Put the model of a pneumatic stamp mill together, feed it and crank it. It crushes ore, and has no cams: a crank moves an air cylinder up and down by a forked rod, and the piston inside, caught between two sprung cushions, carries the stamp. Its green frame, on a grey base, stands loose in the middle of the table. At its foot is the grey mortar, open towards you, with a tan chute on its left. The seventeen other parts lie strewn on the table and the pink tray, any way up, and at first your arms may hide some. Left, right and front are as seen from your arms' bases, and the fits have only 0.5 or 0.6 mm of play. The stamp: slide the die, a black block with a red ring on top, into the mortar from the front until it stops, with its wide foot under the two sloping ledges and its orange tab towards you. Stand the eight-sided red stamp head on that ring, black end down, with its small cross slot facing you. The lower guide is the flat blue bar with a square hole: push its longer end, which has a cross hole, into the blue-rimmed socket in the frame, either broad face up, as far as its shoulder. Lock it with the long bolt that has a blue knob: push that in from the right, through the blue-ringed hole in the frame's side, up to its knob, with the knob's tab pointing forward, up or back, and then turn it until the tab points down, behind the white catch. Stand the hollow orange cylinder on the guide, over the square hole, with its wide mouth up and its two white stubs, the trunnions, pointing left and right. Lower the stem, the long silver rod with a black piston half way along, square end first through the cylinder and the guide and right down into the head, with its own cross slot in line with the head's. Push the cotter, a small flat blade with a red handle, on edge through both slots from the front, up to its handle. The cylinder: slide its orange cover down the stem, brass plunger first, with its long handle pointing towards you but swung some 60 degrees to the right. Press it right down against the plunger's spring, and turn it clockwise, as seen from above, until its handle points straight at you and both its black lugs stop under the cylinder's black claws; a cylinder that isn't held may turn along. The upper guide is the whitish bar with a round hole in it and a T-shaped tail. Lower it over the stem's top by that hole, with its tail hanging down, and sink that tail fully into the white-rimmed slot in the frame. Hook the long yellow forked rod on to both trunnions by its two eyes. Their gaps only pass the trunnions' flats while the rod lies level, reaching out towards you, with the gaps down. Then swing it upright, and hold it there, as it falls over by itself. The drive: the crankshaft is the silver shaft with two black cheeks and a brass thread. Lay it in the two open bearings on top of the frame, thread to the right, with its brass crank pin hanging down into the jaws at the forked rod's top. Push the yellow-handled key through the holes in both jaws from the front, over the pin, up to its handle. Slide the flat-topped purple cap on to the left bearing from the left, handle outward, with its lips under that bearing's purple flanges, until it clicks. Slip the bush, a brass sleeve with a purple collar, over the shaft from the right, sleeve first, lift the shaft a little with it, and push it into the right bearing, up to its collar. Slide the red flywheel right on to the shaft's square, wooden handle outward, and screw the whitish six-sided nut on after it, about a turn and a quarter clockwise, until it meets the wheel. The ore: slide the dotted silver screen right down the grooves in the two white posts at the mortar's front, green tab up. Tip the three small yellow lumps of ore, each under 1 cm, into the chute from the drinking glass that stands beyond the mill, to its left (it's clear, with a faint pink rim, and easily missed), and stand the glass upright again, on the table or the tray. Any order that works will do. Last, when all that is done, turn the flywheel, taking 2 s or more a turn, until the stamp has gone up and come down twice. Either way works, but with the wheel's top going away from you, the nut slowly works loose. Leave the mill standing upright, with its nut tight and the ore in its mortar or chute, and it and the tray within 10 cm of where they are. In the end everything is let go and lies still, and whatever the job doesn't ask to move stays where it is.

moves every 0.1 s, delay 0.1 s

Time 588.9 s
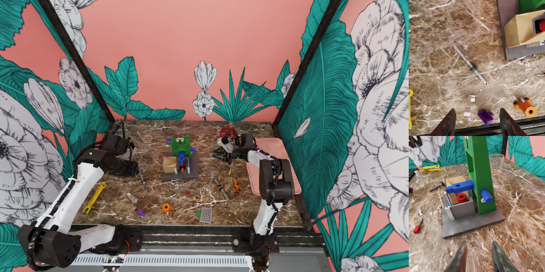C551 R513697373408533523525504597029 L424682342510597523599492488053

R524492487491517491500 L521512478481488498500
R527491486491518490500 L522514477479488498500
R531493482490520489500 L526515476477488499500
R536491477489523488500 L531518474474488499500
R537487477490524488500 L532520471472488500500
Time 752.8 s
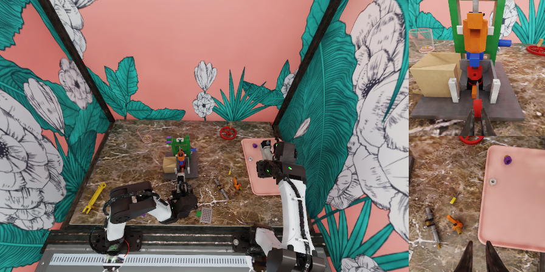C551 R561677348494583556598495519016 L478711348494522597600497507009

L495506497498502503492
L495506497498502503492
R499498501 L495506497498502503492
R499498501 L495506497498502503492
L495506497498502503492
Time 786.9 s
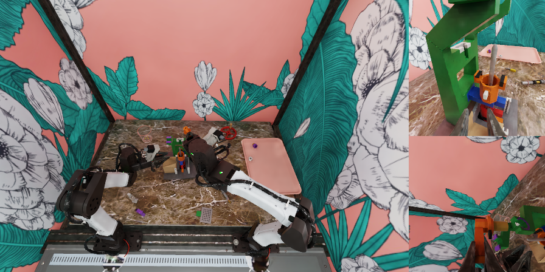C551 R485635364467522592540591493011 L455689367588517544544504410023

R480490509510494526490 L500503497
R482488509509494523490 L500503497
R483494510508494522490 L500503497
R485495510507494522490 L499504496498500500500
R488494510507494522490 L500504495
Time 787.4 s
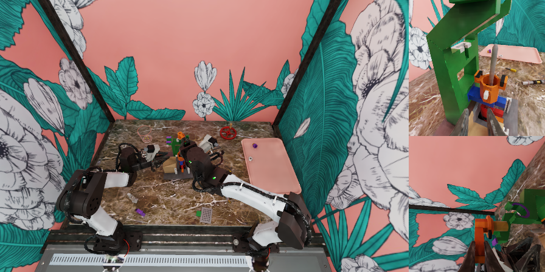C551 R479646365461518590528596493011 L455689367588517544544504410023

R490495509507494521490 L500505494
R491492507508494521490 L501505493
R493482506509495519490 L500505494
R494479505510496518490 L500506493
R495476505510497517490 L500507492497501500500
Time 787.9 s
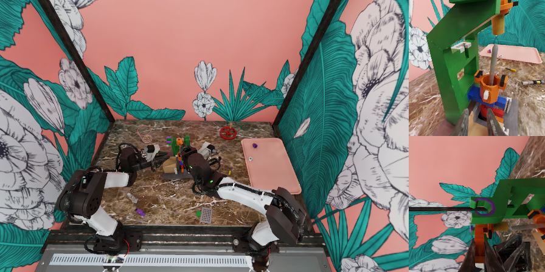C551 R478658366457518588520597490011 L455689367588517544544504410023

R496475504510497515490 L500507492497501500500
R496477505510497513490 L500507492497501500500
R497476505510498513490 L501508491497501500500
R497477505510498512490 L501508490497502500500
R497478505509498511490 L501507491497501500500
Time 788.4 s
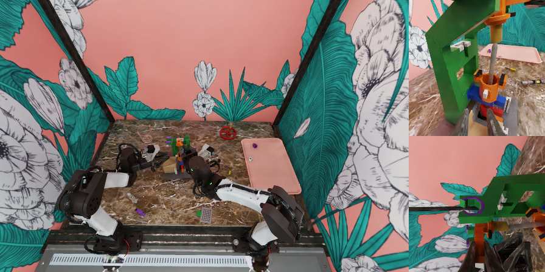C551 R478661366455515588515598491011 L455690366588517544544503410023

R498475503509498510490 L501504493
R499470502510499510490 L501504493
R500464501510499511490 L501503493
R499464501510499511490 L501503493
R500464502510499511490 L501503494
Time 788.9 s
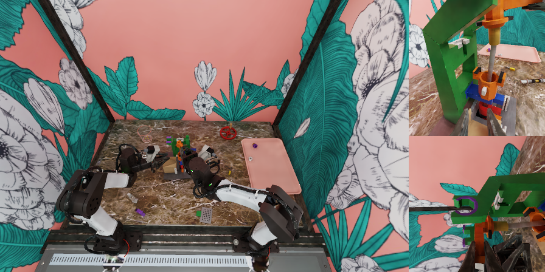C551 R478663366455515588515598491011 L455691366588518544544502410023

R501464503510500511490 L501503494
R501464503510500511490 L501503494
R501464503510500511490 L501503494
R501464503510500511490 L501503494
R501464503510499511490 L501503494
R500465502510499510490 L501502495
R499466501510499510490 L501499496
R499467501510499510490 L501498498
R499467501510499510490 L501498498
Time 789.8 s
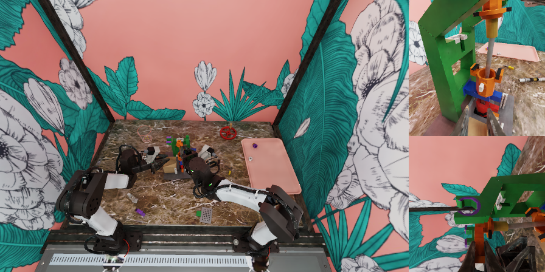C551 R478662366455514588514599491011 L455692365588519543544501410023

R500468501509499509490
R500469501509499509490
R500469501509499509490
R500470501509499508490
R499470501509499508490
R500470501509499508490
R500470501509499509490
R500469501509499509490
R499470501509499509490
R499470501509499509490
R500470501509499509490
R500500500500500500490
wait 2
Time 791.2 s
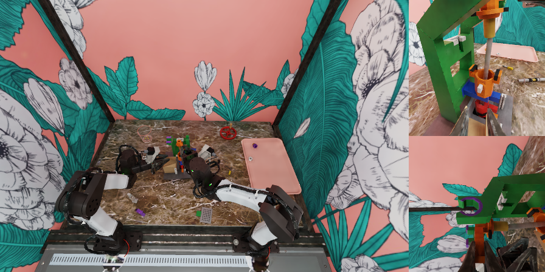C551 R478663366456515588515598491011 L455691364588518543544501410023

R500491501503500503490
R499487502504500505490
R499486502504500505490
R499486502504500505490
R499486502504500505490
R499486502504500505490
R499486502504500505490
R499486502504500505490
R499487501504500504490
R499489501503499503490
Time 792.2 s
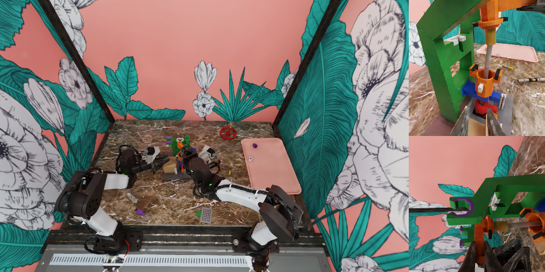C551 R478663366456516588516598490011 L455691364588518543544501410023

R499493500502499502490
R499495500
R498495499
R498496500
R498496500
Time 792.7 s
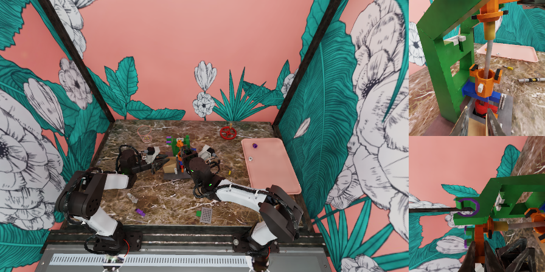C551 R478662366456514589514599491011 L455691364588518543544501410023

R499496500
R498496499
R498496499
R498496499
R499496500
R498496500
R498496499
R498496499
R498496499
R499496500
R499496500
R498496500
R498496499
R498496499
R499497499
R500499500500500500490
R500500500
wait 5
R500494500502499501490 L494502496497498502500
R500488499503499502490 L489504493494496503500
R499480499505499504490 L479504489490491506500
R500472499507498506490 L472505489488487509500
R499467499508498507490 L467497495488483510500
R499464499509498507490 L467489501490482511500
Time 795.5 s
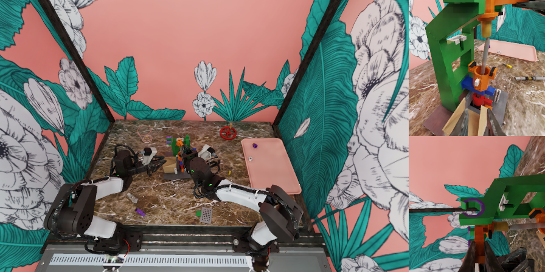C551 R478660366456512589512599493011 L451688360585524547549497413023

R500465499508498507490 L471490505490484510500
R500467499508498506490 L467492503488483511500
R499468500507498506490 L463495497486482511500
R499472500506499505490 L459497491483480512500
R500474500505499504490 L458497488482480513500
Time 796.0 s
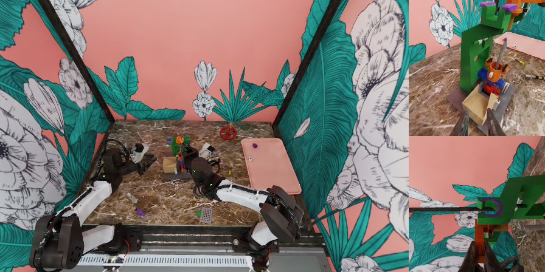C551 R478656366455506589508600497011 L441680358571538559565495425023

R500475500505499504490 L458497487481480513500
R499476500505499504490 L457499485480479513500
R499479500504499503490 L457500484480479513500
R499482500504499503490 L457498483481480513500
R499485500503498502490 L456499485480479513500
